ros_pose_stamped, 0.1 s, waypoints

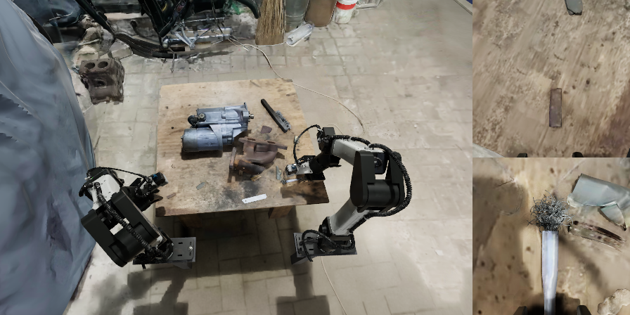R 249 -231 15, -3 39 -92, 99 17 4, 32. L 183 308 56, 29 -51 -81, -89 -46 -3, 28. Camera -142 49 900, 48 -3 -87, -4 -100 1
right_pose: {position: {x: 0.2486, y: -0.2311, z: 0.0149}, orientation: {x: -0.630, y: -0.751, z: -0.141, w: 0.140}}
right_gripper: {position: 0.0324}
left_pose: {position: {x: 0.1826, y: 0.3081, z: 0.0560}, orientation: {x: 0.809, y: -0.499, z: 0.273, w: 0.150}}
left_gripper: {position: 0.0283}

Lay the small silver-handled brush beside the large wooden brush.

right_pose: {position: {x: 0.2400, y: -0.2274, z: 0.0020}, orientation: {x: -0.635, y: -0.742, z: -0.134, w: 0.169}}
right_gripper: {position: 0.0320}
left_pose: {position: {x: 0.1757, y: 0.3047, z: 0.0590}, orientation: {x: 0.811, y: -0.498, z: 0.259, w: 0.166}}
